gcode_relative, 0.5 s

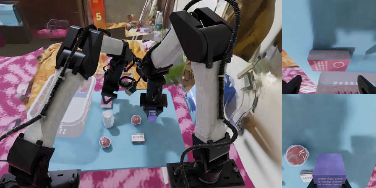R 283 -119 62, -2 -1 -100, -11 -99 1, 28. L 427 69 50, 0 33 -95, -100 4 1, 92. Camera -249 0 666, 73 -9 -67, -9 -100 4

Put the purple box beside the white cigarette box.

T1 G91 G1 X0.0 Y0.0 Z0.0 A0.0 B0.0 C0.0 S27.0
T2 G91 G1 X0.6 Y-0.3 Z0.2 A-0.2 B-0.2 C0.1 S92.7
